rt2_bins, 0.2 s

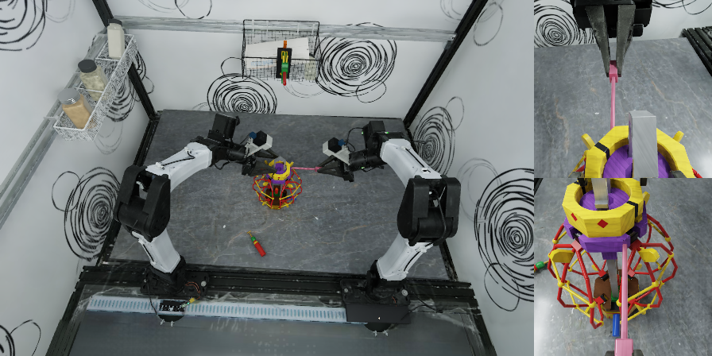R 325 -133 201, 1 87 -50, 100 -1 0, 10. L 318 19 230, -3 -95 -31, -100 5 -5, 49. Camera -197 24 930, 55 1 -84, 4 -100 1

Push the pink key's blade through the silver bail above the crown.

0 128 128 128 128 127 128 255 127 127 133 125 126 126 114
